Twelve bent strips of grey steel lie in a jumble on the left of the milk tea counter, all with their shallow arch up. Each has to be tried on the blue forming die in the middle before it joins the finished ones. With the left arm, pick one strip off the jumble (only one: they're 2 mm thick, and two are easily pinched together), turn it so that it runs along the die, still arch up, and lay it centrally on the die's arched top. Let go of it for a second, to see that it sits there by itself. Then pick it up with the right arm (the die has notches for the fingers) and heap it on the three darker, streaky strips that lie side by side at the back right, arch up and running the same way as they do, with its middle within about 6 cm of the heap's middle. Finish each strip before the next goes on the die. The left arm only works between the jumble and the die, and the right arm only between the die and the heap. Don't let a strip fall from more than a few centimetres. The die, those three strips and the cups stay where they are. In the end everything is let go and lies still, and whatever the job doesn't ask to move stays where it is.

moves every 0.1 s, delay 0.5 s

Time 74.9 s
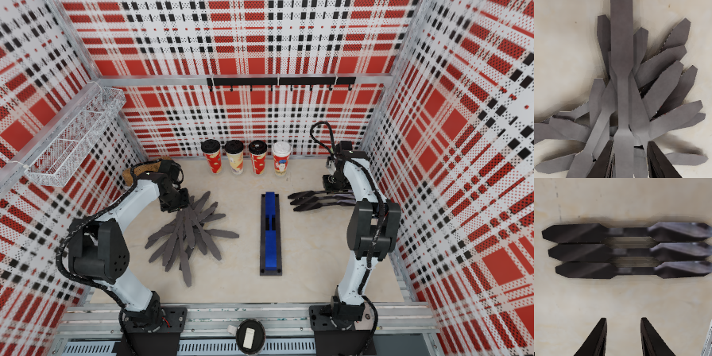C550 R560685386498597523600500510031 L412693373501596527595491530029

L496503500
L498503499
L499503499
L500503498
L500503498
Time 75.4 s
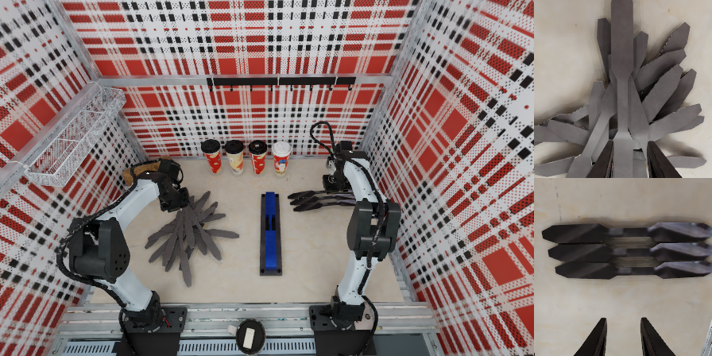C550 R560685386498597523600500510031 L411692374501596528595490531029

L500503498
L500503498
L500503498
L500502499
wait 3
L500510501
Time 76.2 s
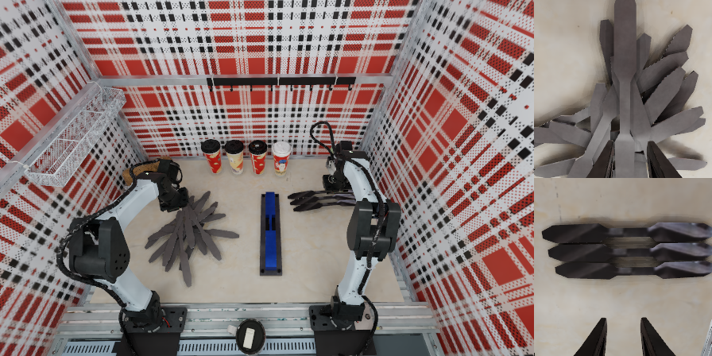C550 R560685386498597523600500510031 L411693374501596528594490532029

L499521503
L499531504500499500500
L499533507
L499527510
L500520512503499500500
L500510511504499500500
L500503508503500500500
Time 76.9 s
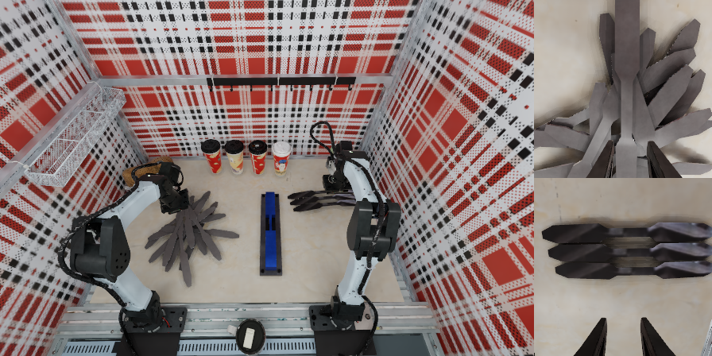C550 R560685386498597523600500510031 L411699373500597525594491532029

L500501505
L500501502
hold
hold
hold
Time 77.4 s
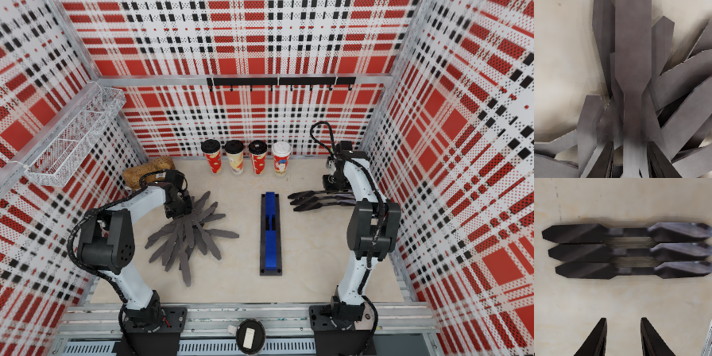C550 R560685386498597523600500510031 L411708375500596526594491533029

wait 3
L500501500500500500472
L500501500500500500472
L500500499500500500488
L499500499499500500488
L499500499499500500488
